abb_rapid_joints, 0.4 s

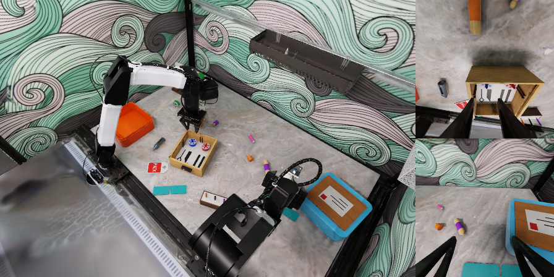R joints -1 84 22 38 -9 -1, 381 -288 114, 91 13 -39, 13 -99 -4, 95. L joints -24 116 95 -73 4 -46, 328 138 100, -9 -4 -100, 36 -93 0, 41. Camera -96 -360 821, 46 44 -77, 69 -72 0
T_ROB_R: MoveAbsJ [-1.3,84.3,22.1,38.2,-9.4,-1.4], vmax, fine, tool0;
T_ROB_R: g_MoveTo 94.6;
T_ROB_L: MoveAbsJ [-23.7,115.7,94.7,-73.2,4.4,-45.7], vmax, fine, tool0;
T_ROB_L: g_MoveTo 41.5;

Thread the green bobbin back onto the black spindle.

T_ROB_L: MoveAbsJ [-16.9,105.7,86.2,-63.6,-5.1,-37.3], vmax, fine, tool0;
T_ROB_L: g_MoveTo 45.9;
